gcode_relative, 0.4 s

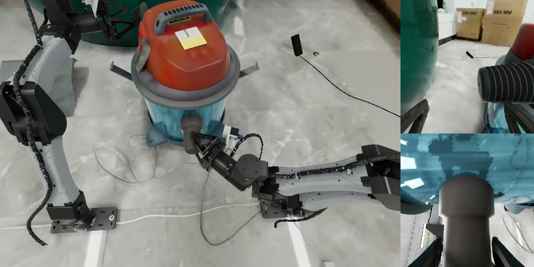R 174 -19 216, 71 71 -1, -1 -1 -100, 61. L 560 178 354, 35 -93 -6, -93 -36 3, 93. Camera -83 -1 727, 48 -7 -87, -7 -100 4

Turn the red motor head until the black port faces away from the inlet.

T1 G91 G1 X0.0 Y0.0 Z0.0 A0.0 B0.0 C0.0 S44.6
T2 G91 G1 X11.5 Y-16.1 Z-0.1 A0.0 B0.0 C2.8 S93.2
